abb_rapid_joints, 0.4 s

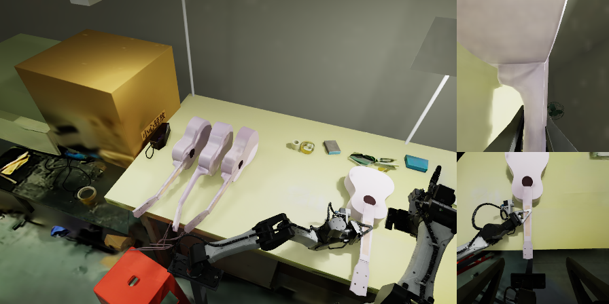R joints -14 78 97 -85 -7 -12, 271 -348 298, 43 2 -90, -1 -100 -2, 94. L joints -57 168 125 43 1 -89, 405 -319 52, 54 -84 -1, -2 -2 100, 22. Camera -387 12 1136, 66 25 -71, 36 -93 0
T_ROB_R: MoveAbsJ [-13.7,77.8,97.0,-84.9,-6.7,-11.5], vmax, fine, tool0;
T_ROB_R: g_MoveTo 94.0;
T_ROB_L: MoveAbsJ [-56.8,167.7,124.6,42.8,0.6,-88.6], vmax, fine, tool0;
T_ROB_L: g_MoveTo 22.3;

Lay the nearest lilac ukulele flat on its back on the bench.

T_ROB_L: MoveAbsJ [-56.4,168.4,125.5,40.7,1.0,-87.8], vmax, fine, tool0;
T_ROB_L: g_MoveTo 0.0;
